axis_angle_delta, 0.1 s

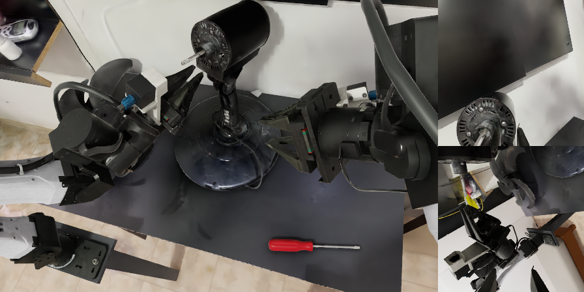R 231 -108 409, 18 80 -58, -50 -43 -75, 29. L 313 37 396, 83 -52 20, -47 -84 -27, 13. Camera 31 -144 781, 39 24 -89, 27 -95 -14

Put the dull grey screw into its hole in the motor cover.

right gripper: 3.0
left position: -0.3 -0.1 -0.9; rotation: 0.93 0.36 0.06 2.2; gripper: 1.2
